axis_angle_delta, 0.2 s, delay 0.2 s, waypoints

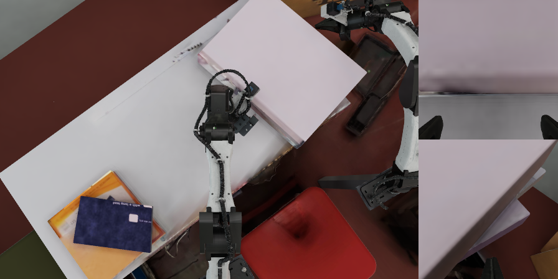R 532 -354 50, 44 70 -56, 84 -54 -2, 0. L 430 -10 84, 18 -58 -80, -95 -30 1, 94. Camera 275 182 1283, 9 -5 -99, -49 -87 0

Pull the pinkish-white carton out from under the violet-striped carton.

right position: -0.6 1.9 -1.7; rotation: -0.72 -0.58 0.38 0.5
left position: 1.0 -1.7 -0.6; rotation: -0.22 -0.62 0.75 0.4
